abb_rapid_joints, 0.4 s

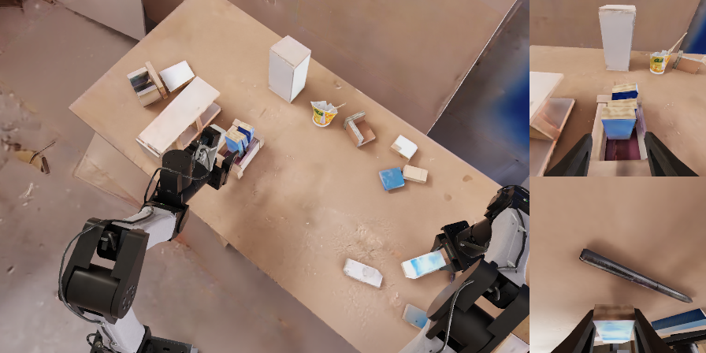R joints -28 127 99 -77 -7 32, 329 -376 30, -18 25 -95, -87 -50 3, 39. L joints -4 106 43 41 17 5, 468 150 90, 86 -36 -38, -38 -92 1, 57. Camera 56 -29 1060, 35 7 -93, 20 -98 0
T_ROB_R: MoveAbsJ [-27.9,127.2,98.9,-77.0,-7.0,31.5], vmax, fine, tool0;
T_ROB_R: g_MoveTo 38.8;
T_ROB_L: MoveAbsJ [-4.5,105.6,43.0,40.6,17.2,5.4], vmax, fine, tool0;
T_ROB_L: g_MoveTo 56.5;

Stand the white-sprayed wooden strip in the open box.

T_ROB_R: MoveAbsJ [-4.4,123.2,106.7,-79.7,14.8,45.1], vmax, fine, tool0;
T_ROB_R: g_MoveTo 28.1;
T_ROB_L: MoveAbsJ [5.3,90.7,56.6,3.4,16.6,7.1], vmax, fine, tool0;
T_ROB_L: g_MoveTo 57.4;
